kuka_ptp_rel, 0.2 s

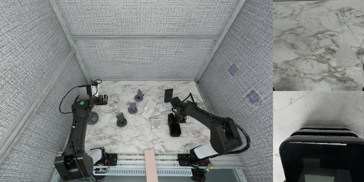R joints 20 87 55 -54 0 19, 243 -217 52, 5 0 -100, 2 -100 0, 73. L joints 9 68 66 -43 9 8, 338 329 247, 73 -5 -68, -6 -100 1, 98. Camera -127 67 876, 64 1 -77, 0 -100 -1

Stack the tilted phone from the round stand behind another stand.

R: PTP_REL {A1 0.11, A2 -0.10, A3 0.02, A4 0.17, A5 0.18, A6 0.29}
R: GRIP(31.4)
L: GRIP(98.2)
